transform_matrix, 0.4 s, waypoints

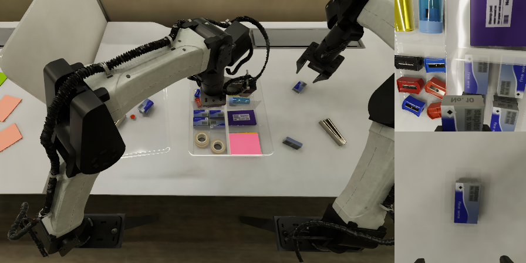R 478 -367 88, 11 -6 -99, -64 -76 -2, 58. L 368 -42 94, 18 -10 -98, -98 -5 -18, 28. Camera 51 1 548, 42 1 -91, 1 -100 -1
right matrix: 0.757 -0.644 0.106 0.478 -0.642 -0.764 -0.058 -0.367 0.118 -0.024 -0.993 0.088; gripper: 0.058
left matrix: 0.027 -0.982 0.185 0.368 -0.994 -0.046 -0.101 -0.042 0.108 -0.181 -0.978 0.094; gripper: 0.028

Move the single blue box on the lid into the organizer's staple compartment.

right matrix: 0.727 -0.683 0.075 0.483 -0.679 -0.731 -0.075 -0.371 0.106 0.003 -0.994 0.068
left matrix: 0.002 -0.986 0.164 0.360 -0.994 -0.019 -0.105 -0.051 0.107 -0.163 -0.981 0.095; gripper: 0.014
